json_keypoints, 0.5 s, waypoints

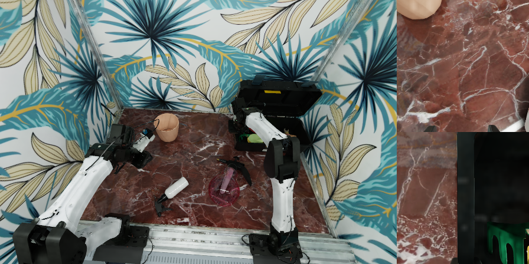R 521 -175 94, 41 -4 -91, 3 -100 5, 12. L 275 244 173, 48 -29 -83, -51 -86 1, 42. Camera -101 20 817, 64 1 -77, 6 -100 3
{"right": {"points": [471.3, -170.4, 203.1, 520.3, -159.2, 93.0, 521.1, -190.9, 94.7]}, "left": {"points": [217.7, 279.1, 272.1, 259.8, 217.9, 172.9, 291.0, 271.1, 172.6]}}

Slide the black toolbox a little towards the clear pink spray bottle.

{"right": {"points": [466.3, -150.4, 198.0, 511.3, -138.3, 86.9, 512.6, -158.2, 87.1]}, "left": {"points": [217.7, 279.0, 271.9, 259.6, 217.7, 172.7, 290.9, 270.7, 172.3]}}
